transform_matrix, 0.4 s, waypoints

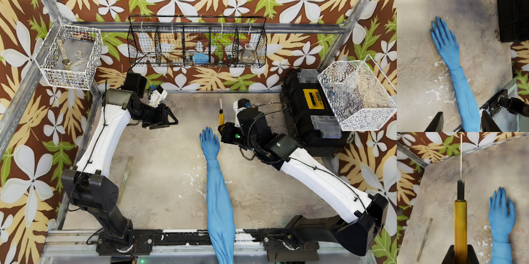R 320 -46 285, 66 48 -58, 15 -84 -52, 11. L 351 132 278, 19 -65 -74, -19 -76 62, 39. Camera -118 50 943, 54 -2 -84, -1 -100 1
right matrix: 0.736 0.153 0.659 0.320 -0.254 -0.840 0.479 -0.046 0.627 -0.520 -0.579 0.285; gripper: 0.011
left matrix: 0.963 -0.192 0.190 0.351 -0.026 -0.764 -0.645 0.132 0.269 0.616 -0.740 0.278; gripper: 0.039

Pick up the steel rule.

right matrix: 0.716 0.051 0.696 0.355 -0.067 -0.988 0.142 -0.197 0.695 -0.148 -0.704 0.341; gripper: 0.005
left matrix: 0.989 -0.120 0.084 0.312 -0.088 -0.945 -0.316 0.258 0.117 0.305 -0.945 0.196; gripper: 0.040
